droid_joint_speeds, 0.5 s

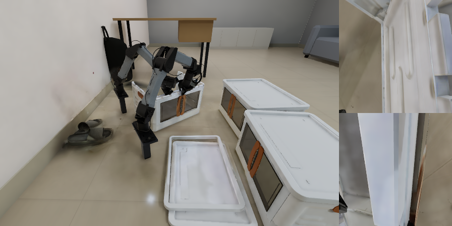R joints 22 124 101 -64 -22 13, 374 -81 261, -9 36 -93, 14 -92 -37, 19. L joints -48 125 83 -54 -49 -45, 347 104 229, 52 54 -66, 10 -80 -59, 92. Camera -186 -976 728, 39 76 -52, 89 -46 0

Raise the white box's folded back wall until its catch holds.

[0.00, 0.01, 0.01, -0.01, 0.00, -0.01, 0.83, 0.20, -0.33, -0.25, 0.04, 0.20, 0.12, 0.00]
